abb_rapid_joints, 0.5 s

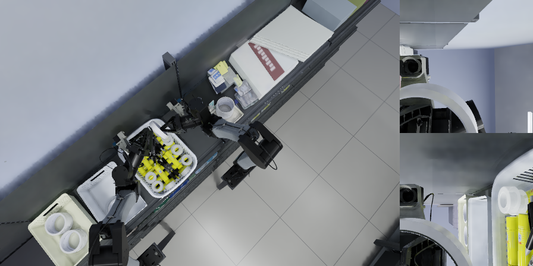R joints 5 84 34 30 -54 69, 348 -145 183, 49 85 -19, -2 -21 -98, 9. L joints -39 112 57 67 28 -99, 355 -84 249, 37 -91 18, -2 18 98, 52. Camera 23 -47 1083, 22 -21 -95, -68 -73 0
T_ROB_R: MoveAbsJ [4.7,83.8,34.4,30.1,-53.7,68.7], vmax, fine, tool0;
T_ROB_R: g_MoveTo 8.8;
T_ROB_L: MoveAbsJ [-39.3,111.5,56.6,66.7,28.3,-98.8], vmax, fine, tool0;
T_ROB_L: g_MoveTo 51.7;

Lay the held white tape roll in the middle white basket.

T_ROB_R: MoveAbsJ [4.6,84.3,34.8,30.7,-53.5,70.1], vmax, fine, tool0;
T_ROB_R: g_MoveTo 0.0;
T_ROB_L: MoveAbsJ [-42.6,113.7,62.1,63.2,23.6,-99.8], vmax, fine, tool0;
T_ROB_L: g_MoveTo 51.5;
